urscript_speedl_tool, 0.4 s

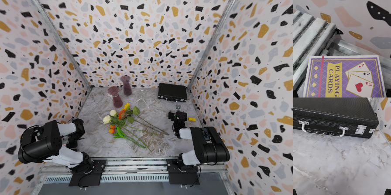R 280 698 429, 25 39 89, 96 -19 -18, 98. L -568 774 163, -71 59 -38, -47 1 88, 98. Camera 793, 2 76 64, 100 -2 0

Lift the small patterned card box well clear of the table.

speedl(in_tool([0.000, 0.000, 0.000, 0.00, 0.00, 0.00]), a=5) # right
rq_move(1) # right
speedl(in_tool([0.000, 0.002, 0.000, 0.00, 0.00, 0.00]), a=5) # left
rq_move(2) # left
